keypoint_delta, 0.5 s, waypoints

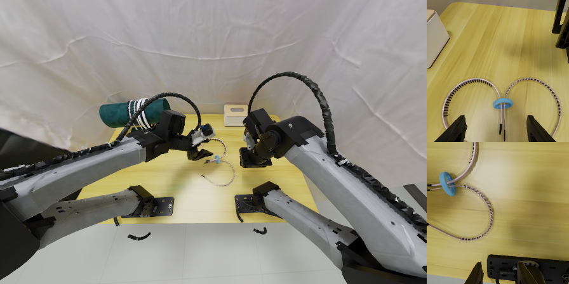R 135 440 191, -12 98 13, 99 11 7, 36. L -15 434 261, 78 59 21, 23 3 -97, 63. Camera 569, 1 83 55, 100 -1 0

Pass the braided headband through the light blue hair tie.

R503497496495500491503501493 L495504496490512485490518494
